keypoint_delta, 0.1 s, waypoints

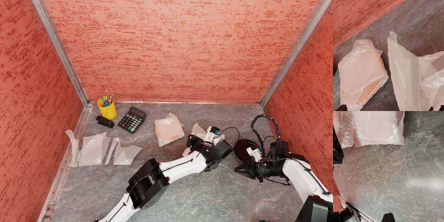R 324 760 314, -66 71 24, 66 70 -26, 0. L 163 756 461, -14 50 85, 85 51 -15, 85. Camera 870, 1 76 65, 100 -2 0

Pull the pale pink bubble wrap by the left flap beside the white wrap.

R500499501500501498500501498 L497515509505509491499503500
